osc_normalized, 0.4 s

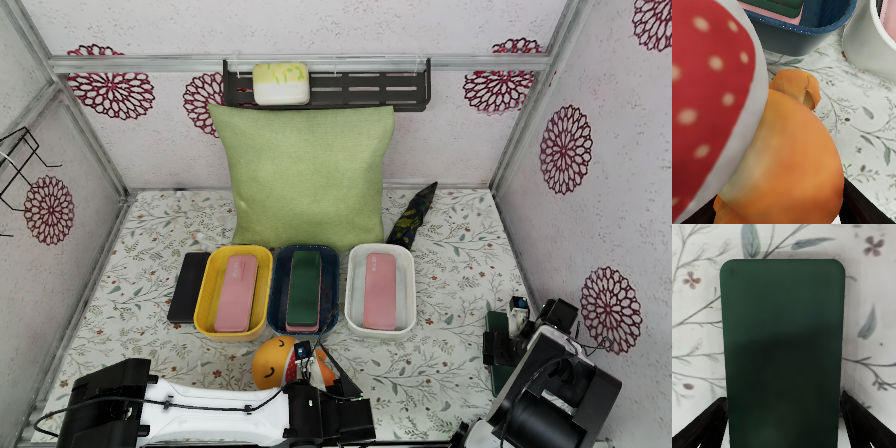R 219 -459 15, 32 -6 -95, -17 -98 0, 86. L 123 -42 73, 52 -6 -85, 15 -98 16, 68. Camera -108 -69 878, 64 -1 -77, -2 -100 0

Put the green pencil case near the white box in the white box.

[0.000, 0.000, 0.000, 0.000, 0.000, 0.000, 0.33, -0.005, -0.008, -0.126, 0.015, 0.014, -0.014, 0.35]
